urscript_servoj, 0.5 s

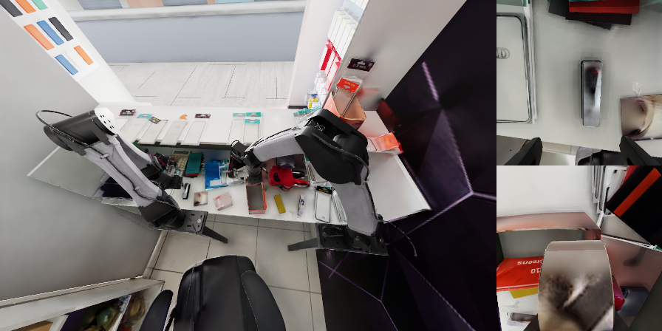R joints 58 129 82 -36 8 -44, 240 39 191, 17 2 -99, 97 20 17, 46. L joints 41 120 31 9 5 33, 191 471 111, 16 5 -99, 14 -99 -3, 69. Camera -82 5 803, 53 10 -84, 11 -99 -5
servoj([1.0123, 2.2540, 1.4274, -0.6249, 0.1392, -0.7711]) # right
rq_move(128) # right
servoj([0.7227, 2.1028, 0.5415, 0.1557, 0.0793, 0.5727]) # left
rq_move(64) # left

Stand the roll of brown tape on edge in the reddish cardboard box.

rq_move(250) # right
servoj([0.7138, 2.1512, 0.5448, 0.1701, 0.0882, 0.5494]) # left
rq_move(67) # left
